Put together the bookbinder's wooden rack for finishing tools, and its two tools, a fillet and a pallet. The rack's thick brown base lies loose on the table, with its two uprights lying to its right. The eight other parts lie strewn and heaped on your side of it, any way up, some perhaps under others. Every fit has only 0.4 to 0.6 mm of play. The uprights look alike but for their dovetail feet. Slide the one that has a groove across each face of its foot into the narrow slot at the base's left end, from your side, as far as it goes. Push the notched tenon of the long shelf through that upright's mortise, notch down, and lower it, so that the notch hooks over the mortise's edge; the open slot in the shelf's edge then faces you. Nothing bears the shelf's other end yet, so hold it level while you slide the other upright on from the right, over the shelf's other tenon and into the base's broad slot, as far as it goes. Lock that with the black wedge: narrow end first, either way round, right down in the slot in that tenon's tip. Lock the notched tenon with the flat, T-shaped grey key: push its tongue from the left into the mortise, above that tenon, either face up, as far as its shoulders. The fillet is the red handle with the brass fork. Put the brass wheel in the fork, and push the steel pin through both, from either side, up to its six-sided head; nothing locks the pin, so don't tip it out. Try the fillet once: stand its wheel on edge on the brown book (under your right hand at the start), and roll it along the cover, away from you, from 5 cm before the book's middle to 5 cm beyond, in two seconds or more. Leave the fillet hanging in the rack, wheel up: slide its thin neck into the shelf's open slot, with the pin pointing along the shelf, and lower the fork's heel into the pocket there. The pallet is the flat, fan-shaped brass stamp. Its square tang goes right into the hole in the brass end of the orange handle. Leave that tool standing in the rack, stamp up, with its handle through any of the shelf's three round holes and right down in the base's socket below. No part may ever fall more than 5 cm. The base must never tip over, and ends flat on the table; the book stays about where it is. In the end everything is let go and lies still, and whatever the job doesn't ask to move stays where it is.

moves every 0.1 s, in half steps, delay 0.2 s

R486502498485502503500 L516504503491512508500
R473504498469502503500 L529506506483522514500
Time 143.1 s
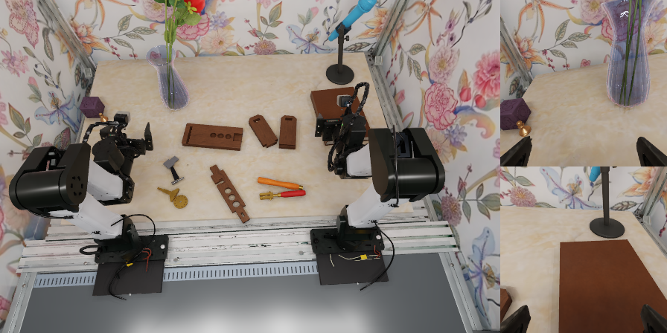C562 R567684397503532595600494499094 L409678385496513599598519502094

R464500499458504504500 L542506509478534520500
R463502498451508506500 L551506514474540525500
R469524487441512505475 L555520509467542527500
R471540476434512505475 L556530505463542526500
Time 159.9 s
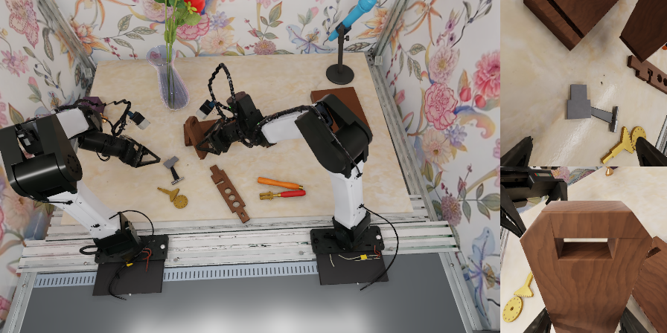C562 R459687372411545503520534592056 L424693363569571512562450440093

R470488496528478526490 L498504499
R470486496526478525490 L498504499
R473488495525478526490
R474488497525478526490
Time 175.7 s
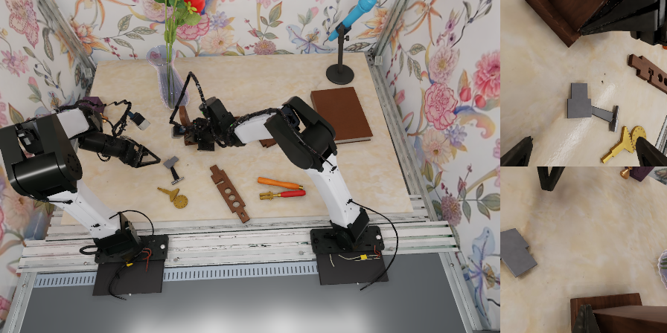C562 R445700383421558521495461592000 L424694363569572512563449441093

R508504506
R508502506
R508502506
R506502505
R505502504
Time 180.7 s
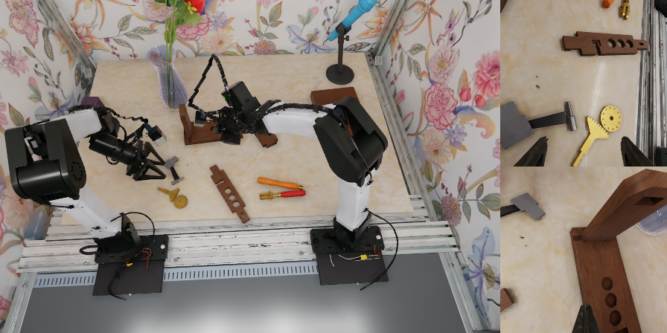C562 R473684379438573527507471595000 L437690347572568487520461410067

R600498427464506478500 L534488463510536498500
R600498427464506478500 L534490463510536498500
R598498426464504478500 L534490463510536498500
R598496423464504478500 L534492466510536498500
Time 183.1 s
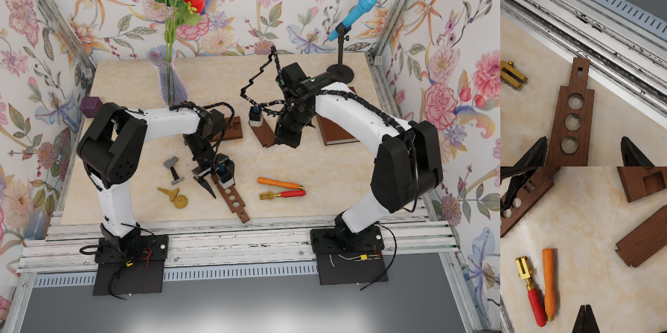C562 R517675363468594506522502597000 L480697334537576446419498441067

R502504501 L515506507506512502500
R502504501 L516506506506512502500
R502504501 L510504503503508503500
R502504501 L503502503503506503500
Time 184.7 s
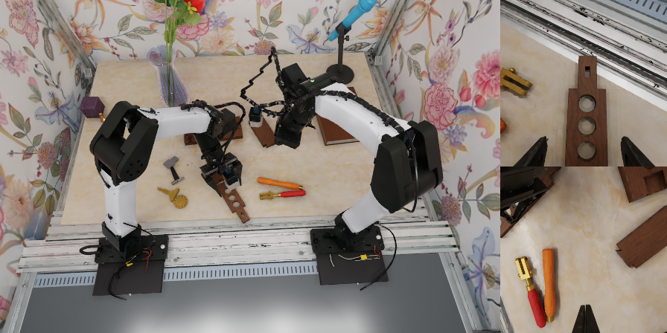C562 R517675363468594506522502597000 L484698335532578446414500448067

L502506494
L505512488
L506518484498502499500
L507524480
L506526484
L507526485
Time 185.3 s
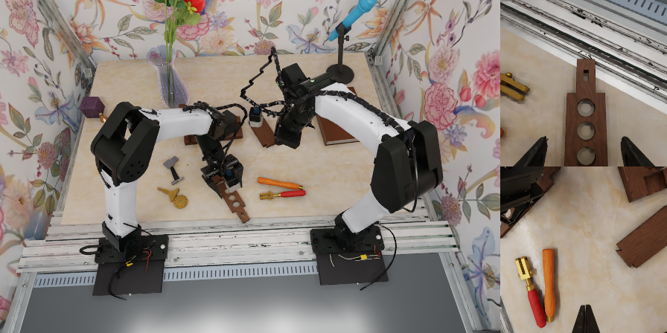C562 R517675363468594506522502597000 L485700333531578446413500450067

L507524488
L507524488
L506518492
L508518494
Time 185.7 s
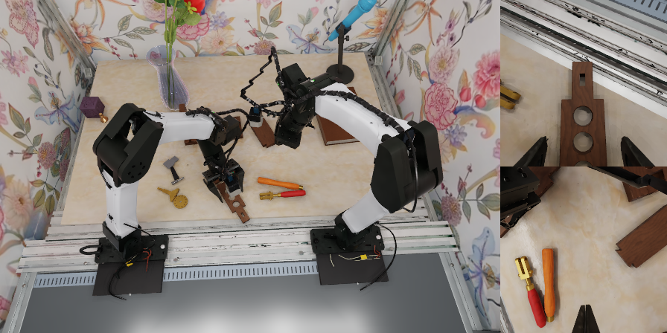C562 R517675363468594506522502597000 L485702331530578446413500451067

L508518491
L507522488
L507520488
L506516492
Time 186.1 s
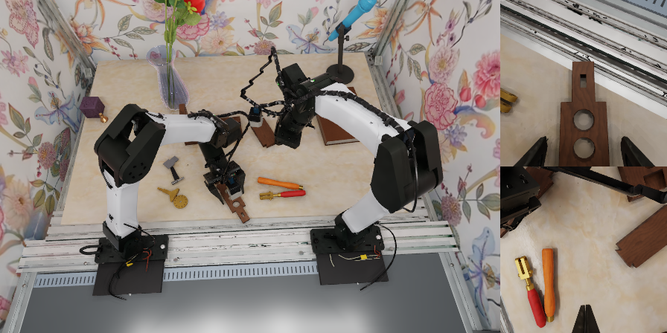C562 R517675363468594506522502597000 L486705330530579446413500451067

L507510495
L504506495
L502506494
L502506494
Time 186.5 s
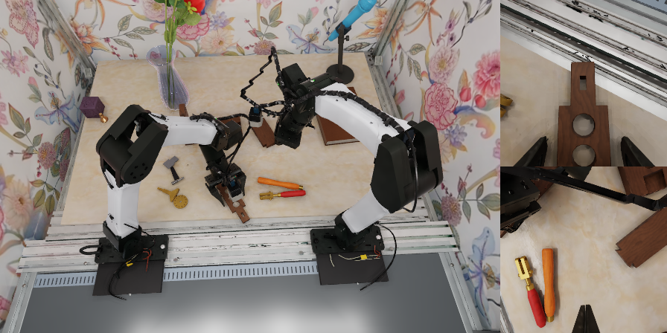C562 R517675363468594506522502597000 L486706330530579446413500451067

L502506494
L504502495
L504500498
hold
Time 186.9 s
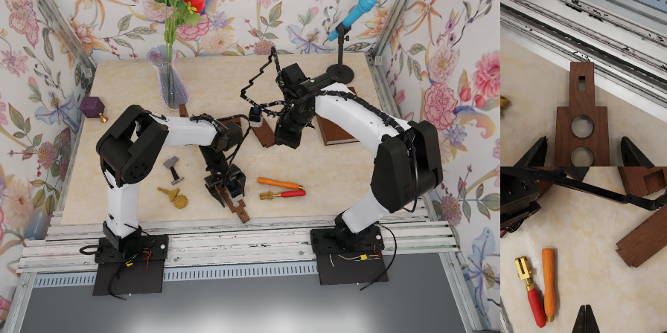C562 R517675363468594506522502597000 L486706329531578446413500450067

hold
hold
hold
hold
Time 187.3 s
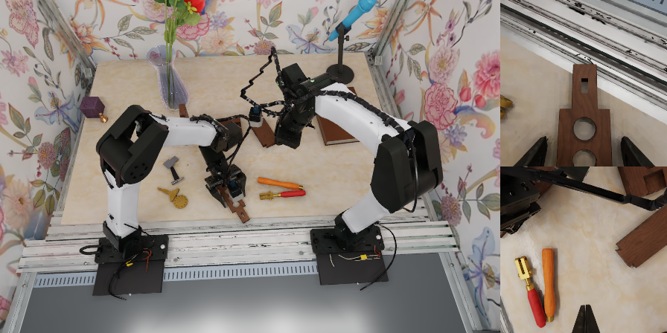C562 R517675363468594506522502597000 L487706329532578446414500449067

L498500499500502503460
L498500499500502503460
L498500499500502503460
L497500500500500503460
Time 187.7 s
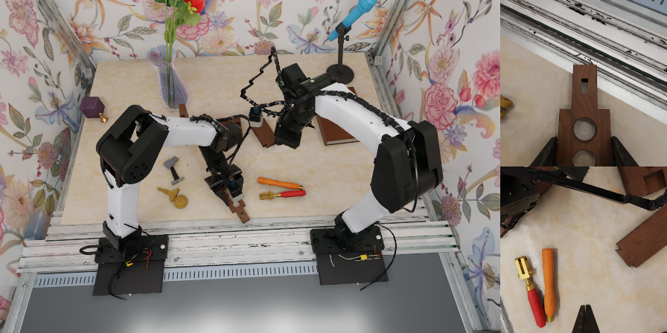C562 R517675363468594506522502597000 L487706329532577446414500449046

L497500500500500503460
L498500499500502503460
L497466500500500503490
L495432503
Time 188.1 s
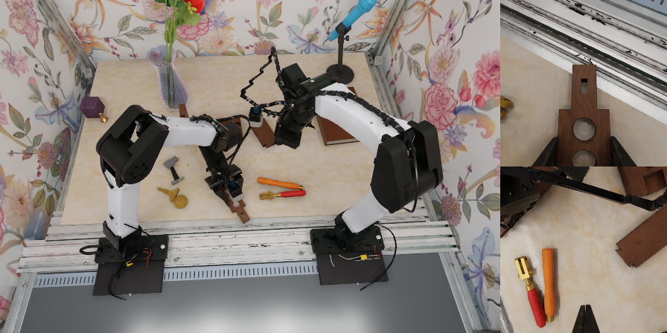C562 R517675363468594506522502597000 L487706329532578446414500449046

L478398520500486500490
L462374536504472498490
L442364548505458497490
L434368557504450498490
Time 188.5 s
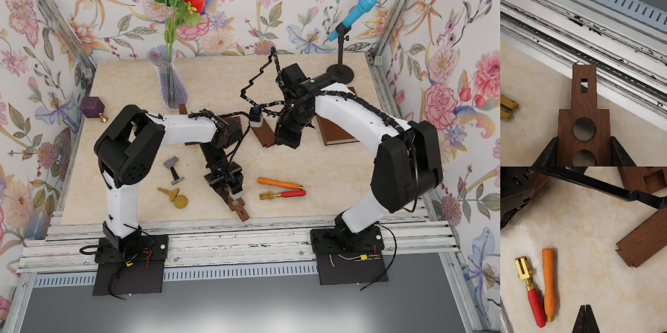C562 R517675363468594506522502597000 L485697330533577445416498447046

L437380557501448498490
L443390556498448499490
L448398559498448499490
L453398560500446497490
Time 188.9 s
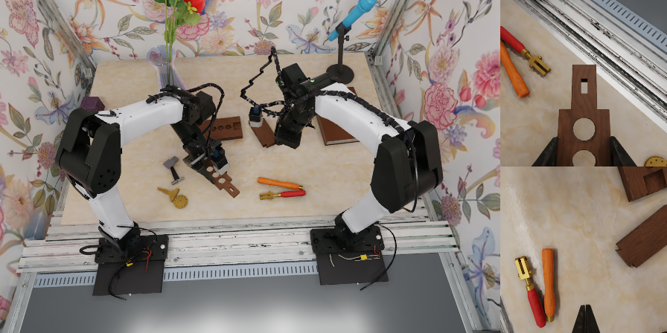C562 R517675363468594506522502597000 L475680341546578458433499426046

L459400565500446497490
L463402566501446496490
L473408573502446494490
L477416577502444494490
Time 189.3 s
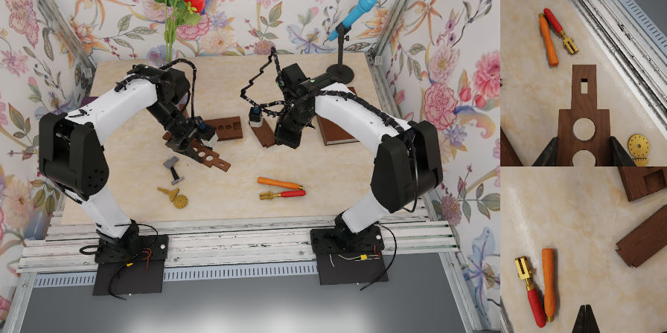C562 R517675363468594506522502597000 L468668352554579471455498411046

L490430583502446494490
L499442588501448493490
L504460576501458493490
L516482584502462494490
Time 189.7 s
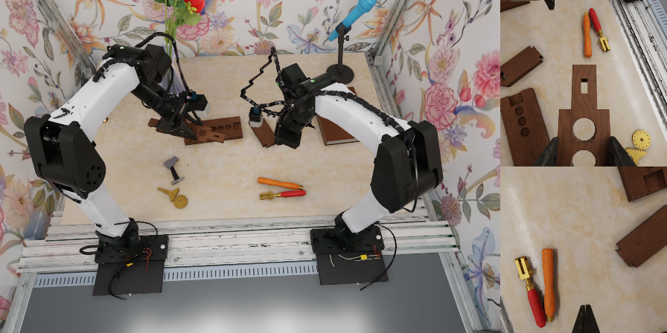C562 R517675363468594506522502597000 L465658363560579486479499402046

L525492591505464494490
L533494603509464495490
L543504604512468495490
L550510599514474496490
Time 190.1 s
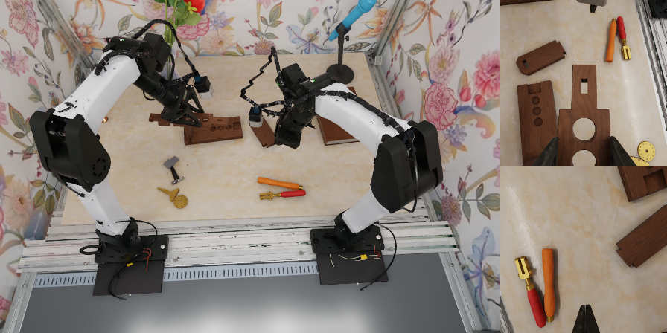C562 R517675363468594506522502597000 L467659373562578493497493400046

L554516597515478497490
L540504580517482496490
L540508577518484497490
L544510576518486497490
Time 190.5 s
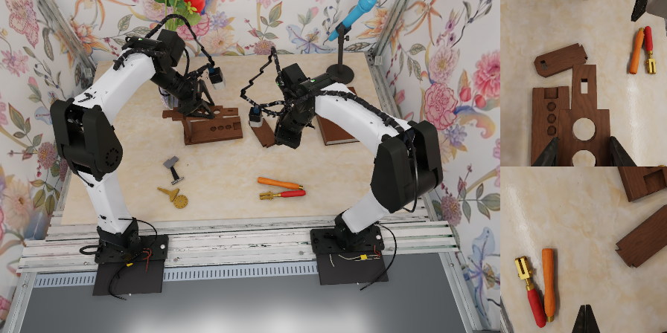C562 R517675363468594506522502597000 L475665384561579497507491401046

L554516579519490495490
L546512570517492496490
L538508563518492494490
L532498558519492495490
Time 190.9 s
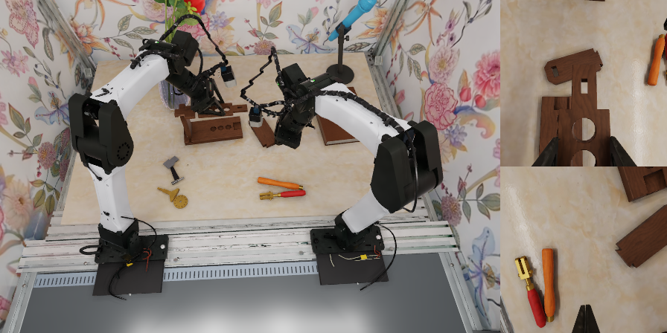C562 R517675363468594506522502597000 L482671390561579499511491401046

L532498558522494495490
L528498557524498494490
L529498558525500492490
L528496560528500492490
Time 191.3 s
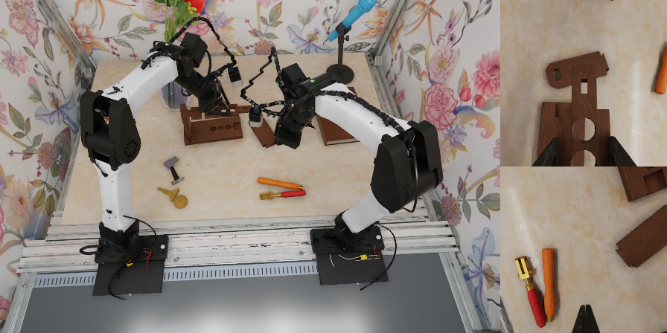C562 R517675363468594506522502597000 L484674391559580499515488402046

L530496564528502492490
L531498563529502490490
L531498565530504492490
L530498564532504490490
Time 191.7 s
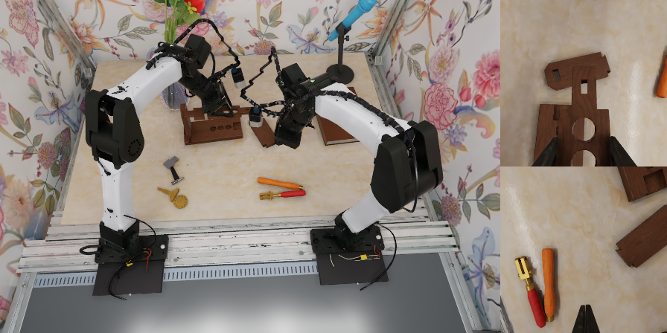C562 R517675363468594506522502597000 L486675392559581498517486402046

L530496567532504490490
L520488551528502492490
L515474541525502492490
L512470536524502494490
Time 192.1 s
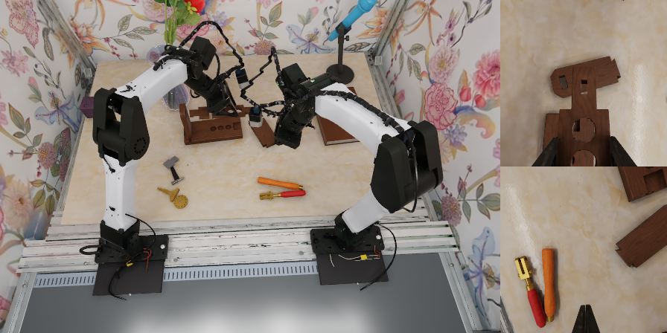C562 R517675363468594506522502597000 L489679396560580501516489402046

L510470532522502495490
L510472532522502495490
L510472532521502494490
L508474528518502494490
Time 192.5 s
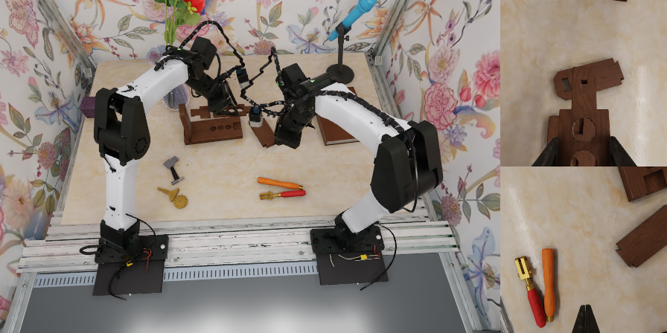C562 R517675363468594506522502597000 L489679397560580502515491402046

L506478521514500496490
L503486513510500498490
L498492506
L497494500
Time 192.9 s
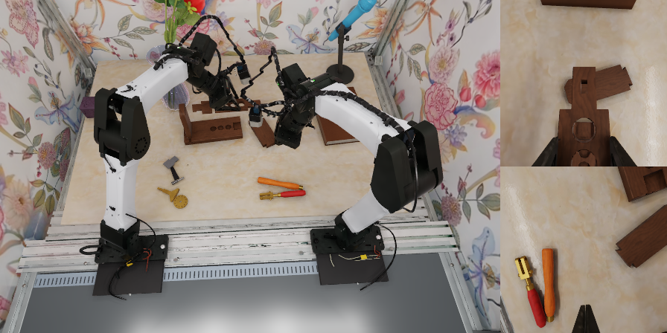C562 R517675363468594506522502597000 L491676400562578508514499401046

L497496497
L498496496
L498496496
L497496495
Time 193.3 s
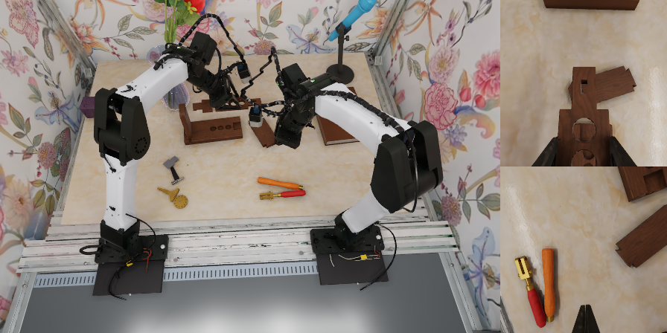C562 R517675363468594506522502597000 L491676401562578509514500401046

L497496495
L498496496
L499498494
L498500496
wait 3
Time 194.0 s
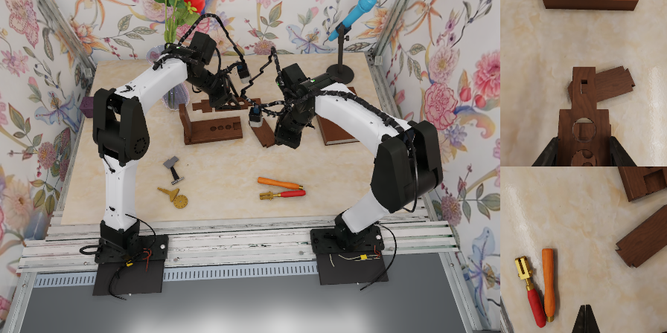C562 R517675363468594506522502597000 L490676400562578509514500401046

R488506511512506507500
R475514521524514515500
R460516529535520524500
R444504545542524530500
R431492557546528538500
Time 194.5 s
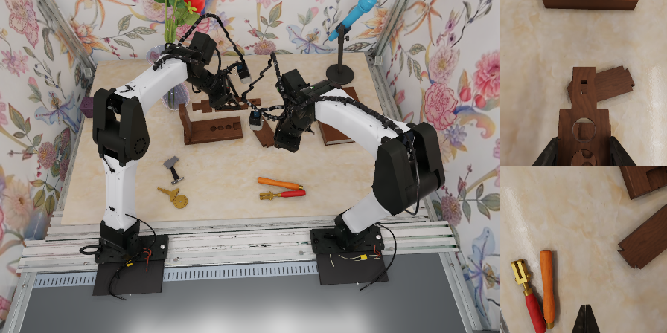C562 R516681361466593510526499597000 L490676400562578509514500401046

R425486562548530543500
R420482558546530548500
R416472557544528553500
R413462558542528556500
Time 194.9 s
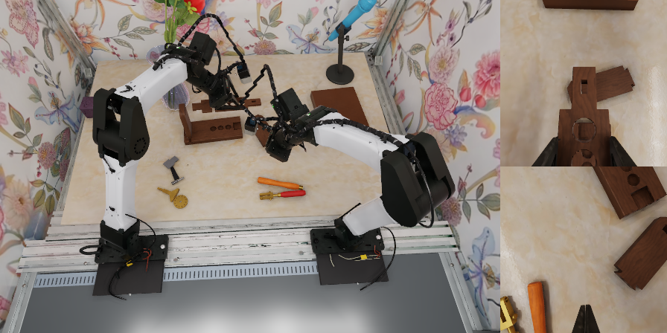C562 R509686364456585528537489592000 L490676400562578509514500401046

R410454555541526560500
R410452552538526563500
R415458546533524564500
R435452540527520552500
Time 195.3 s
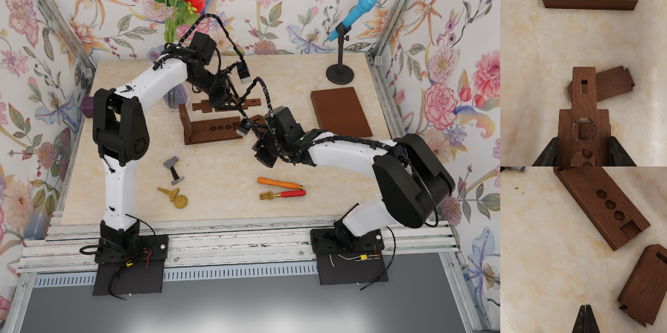C562 R497688367442568545550486585000 L490676400562578509514500401046

R441444539525516552500
R444438536525516552500
R446450530521514546500
R459458521516510537500
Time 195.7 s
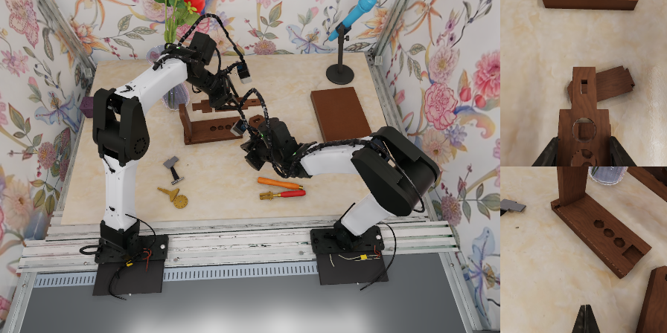C562 R490687369435554553557490581000 L490676400562578509514500401046

R465452523517510535500
R471452522517508533500
R469462518516508531500
R472466515513506529500
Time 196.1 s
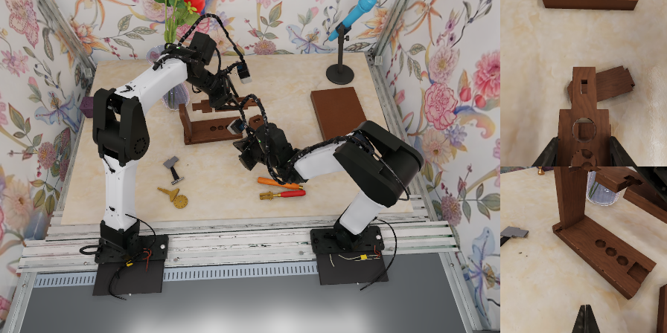C562 R485686371430544556561495579000 L490676400562578509514500401046

R473464514513506529500
R474462515514506530500
R478464513512506526500
R485466511510506522500
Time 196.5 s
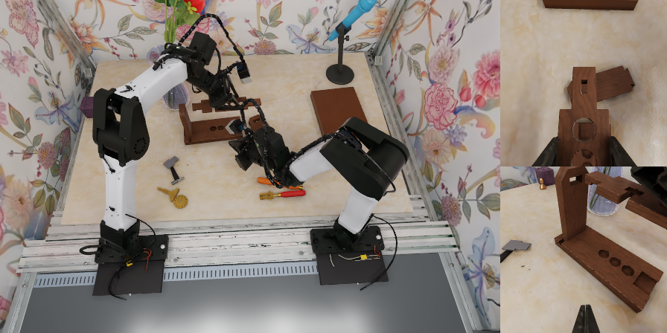C562 R482686371428538558562498579000 L490676400562578509514500401046

R491464511510506516500
R494466510510504513500
R495472509508504512500
R494474508509504511500
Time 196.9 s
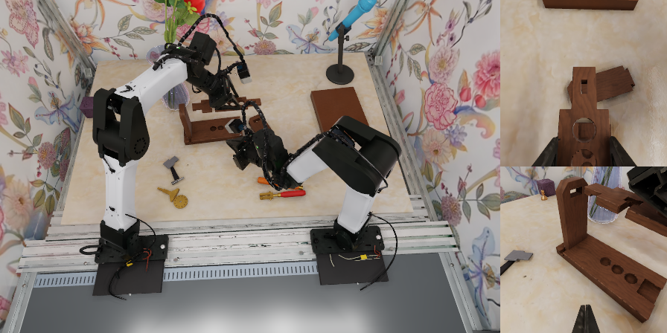C562 R481685372427534559563500578000 L490676400562578509514500401046

R495478506508504509500
R497486503505502507500
R500494503
hold
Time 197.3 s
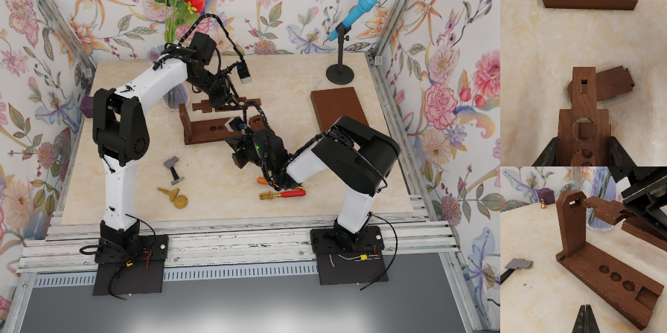C562 R480682372426528561564500577000 L490676400562578509514500401046

hold
hold
hold
L493500496500500497508
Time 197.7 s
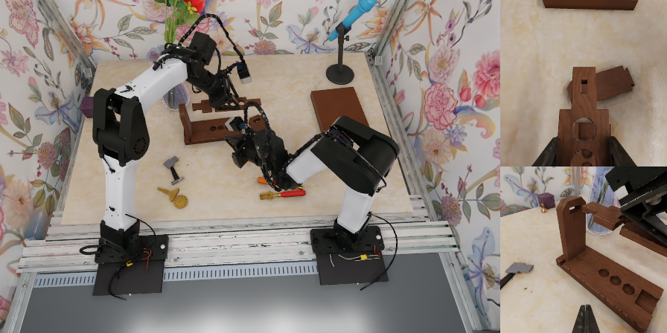C562 R480682372426527561564501577000 L490676400562578509514500401046

L487498494499502494500
L485496493502502491500
L487486500507502488500
L486480504510502485500
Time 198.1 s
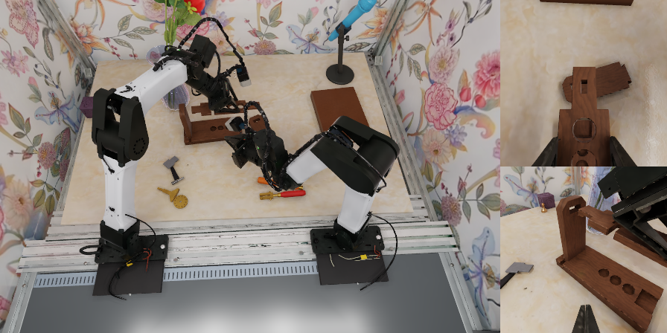C562 R480682372426527561564501577000 L489678398562578506514496401046

L486476507510504485500
L492478509510504485500
L497482510510504488500
L501484508508504491500
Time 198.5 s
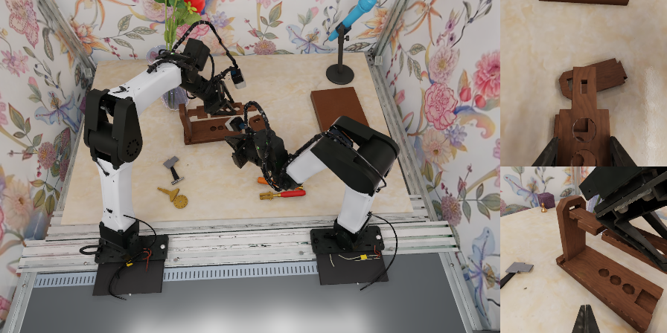C562 R480682372426527561564501577000 L486677397565576507514497401046

L504484508508504494500
L502484510508502494500
L502484510508502494500
L502486510505502494500
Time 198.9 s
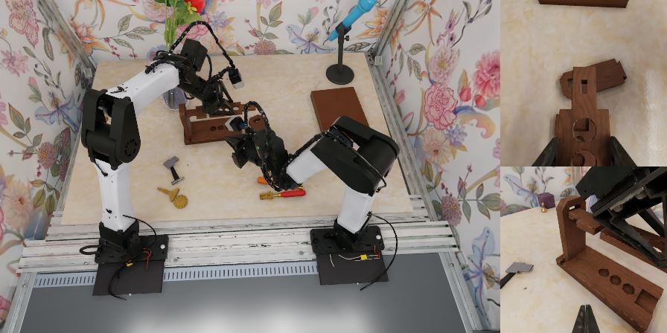C562 R480682372426527561564501577000 L486677397566575507513497401046

L501490506
L499496504
L500496503
hold
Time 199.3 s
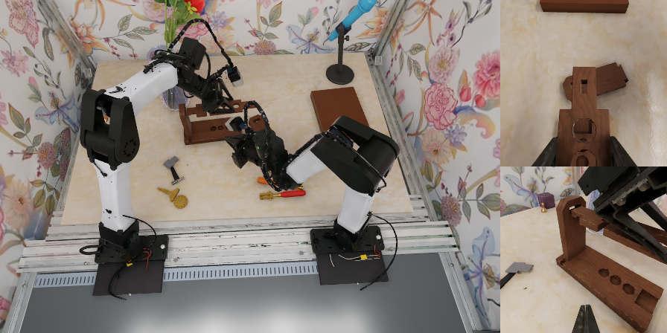C562 R480682372426527561564501577000 L486676398568573508513499401046

hold
hold
hold
hold
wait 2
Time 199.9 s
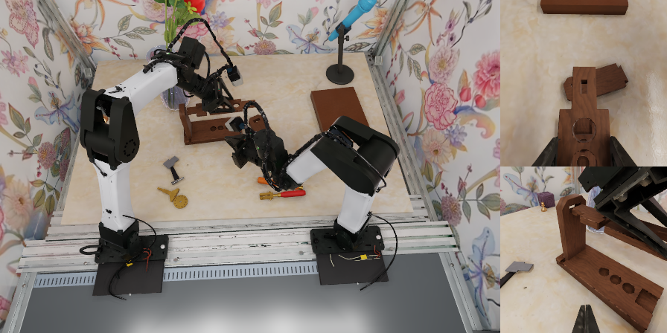C562 R480682372426528561564501577000 L486675398568573508512500401046

L500504500
L498504499
L496508499502500501500
L491510495503500503500
L491510495
L493510496
L494506498
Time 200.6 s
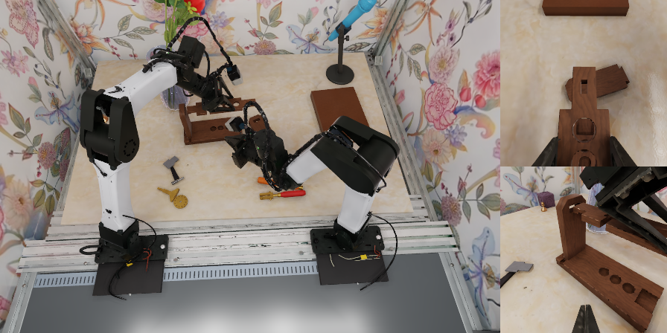C562 R480682372426528561564501577000 L486675398568573509512500401046

L496504499
L496504499
L495504496
L495502496
L496500499
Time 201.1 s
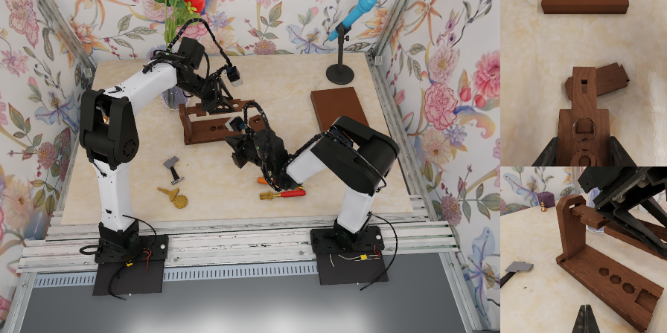C562 R480682372426528561564501577000 L486676398568573509512501401046

hold
hold
hold
hold
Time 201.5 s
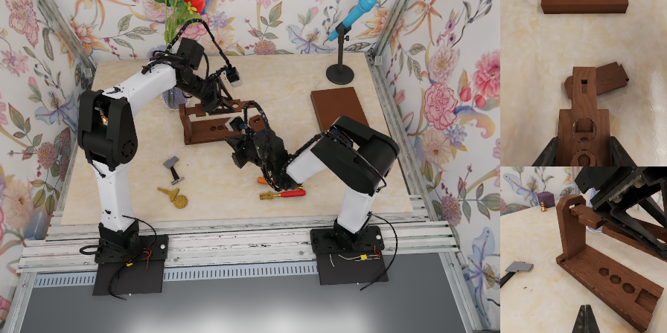C562 R480682372426528561564501577000 L485676398568573509512502401046

hold
L496500499
L488498498
L491498498
L493500496
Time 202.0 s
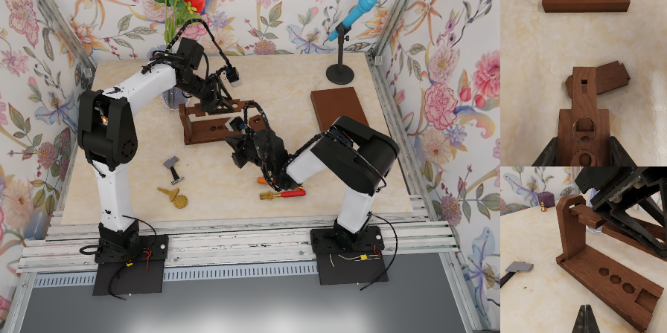C562 R480682372426528561564501577000 L485676398568573510512502401046

L499500494
L501502493
L501500493
L501500493
L501500496
L501500496
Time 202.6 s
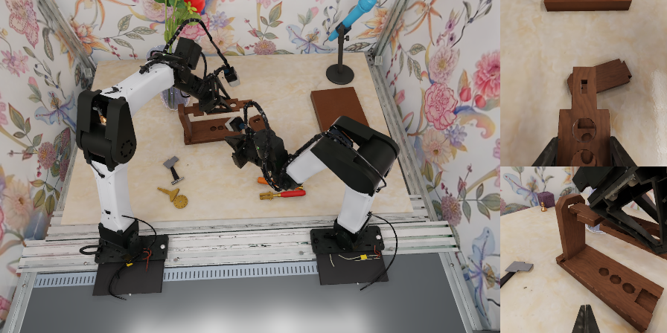C562 R480682372426528561564501577000 L484676398567573510513502401046

L501500496
L501500496
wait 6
L498498499
L496498499
L496498499
L494498501
L494498501
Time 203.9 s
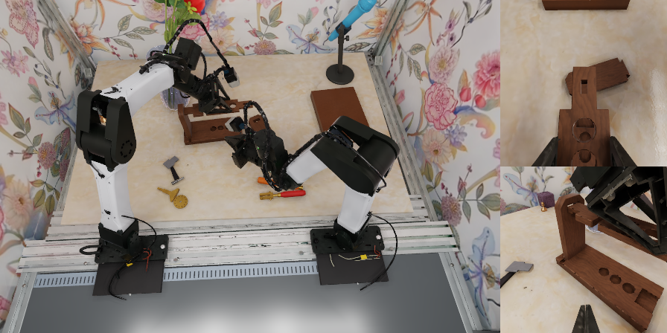C562 R480682372426528561564501577000 L484676398567573510512502401046

L494500501
L496498502
L496500502
L496500502
L496500502
L496500502
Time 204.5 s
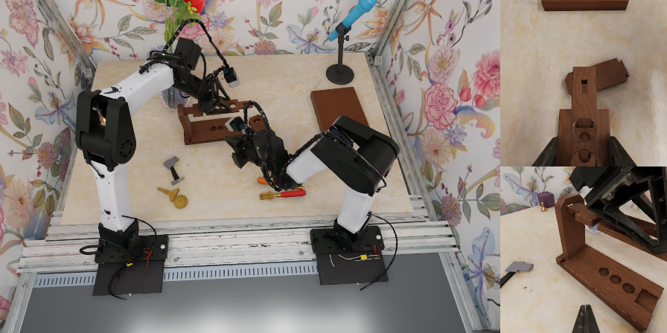C562 R480682372426528561564501577000 L484676397568573509512502401046

hold
hold
hold
hold
hold
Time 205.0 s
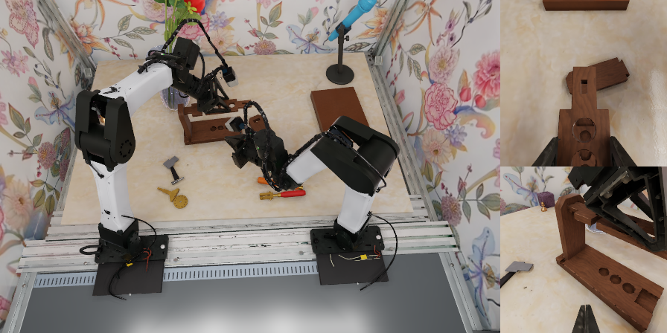C562 R480682372426528561564501577000 L483675398568573510512501401046

hold
L494502498
L487502497
L481502497
L476502498
L473504498
L467506499
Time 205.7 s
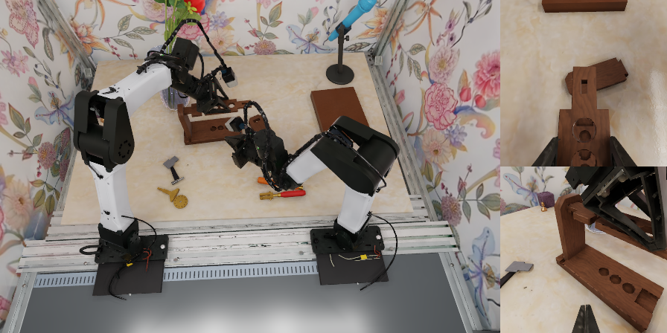C562 R480682372426528561564501577000 L483675397569572509511502401046

L464508499
L463510500499496504500
L467512501498496506500
L473512504498496506500
